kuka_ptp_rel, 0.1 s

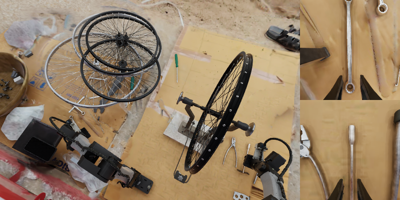R joints -19 107 62 -23 -10 -20, 392 -310 34, 42 5 -91, 7 -100 -2, 23. L joints 85 104 59 -20 8 17, 55 609 43, 17 41 -90, 92 -39 -1, 30. Camera 52 143 1040, 36 19 -91, 47 -88 0

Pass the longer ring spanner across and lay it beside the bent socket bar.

R: PTP_REL {A1 -0.06, A2 -0.22, A3 0.23, A4 -0.36, A5 -0.07, A6 -0.04}
R: GRIP(24.1)
L: PTP_REL {A1 -0.01, A2 -0.04, A3 0.05, A4 -0.08, A5 0.00, A6 0.00}
L: GRIP(31.2)
